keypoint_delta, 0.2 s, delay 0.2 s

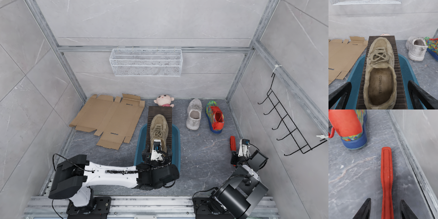R 424 831 380, 16 63 76, 98 1 -21, 41. L -25 704 351, 2 25 97, 100 1 -2, 94. Camera 899, 1 76 65, 100 -1 0

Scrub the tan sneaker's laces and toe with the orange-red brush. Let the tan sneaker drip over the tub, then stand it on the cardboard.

R508523510509498500500495502 L503524514505487502505496504
